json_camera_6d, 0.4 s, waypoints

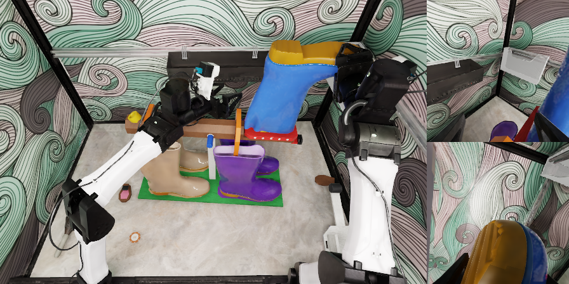R 312 -196 578, 11 -80 60, 31 60 74, 64. L 47 -150 714, 78 -48 40, 62 50 -61, 79. Camera 888, -1 -64 -77
{"right": {"position": [0.312, -0.196, 0.578], "rotation": [0.946, -0.103, -0.309, 0.307, 0.597, 0.741], "gripper": 0.064}, "left": {"position": [0.047, -0.150, 0.714], "rotation": [-0.088, -0.721, -0.688, 0.617, 0.503, -0.606], "gripper": 0.079}}

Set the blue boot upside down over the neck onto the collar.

{"right": {"position": [0.311, -0.193, 0.581], "rotation": [0.932, -0.128, -0.338, 0.343, 0.610, 0.714], "gripper": 0.053}, "left": {"position": [0.047, -0.150, 0.714], "rotation": [-0.089, -0.719, -0.690, 0.617, 0.504, -0.605], "gripper": 0.079}}
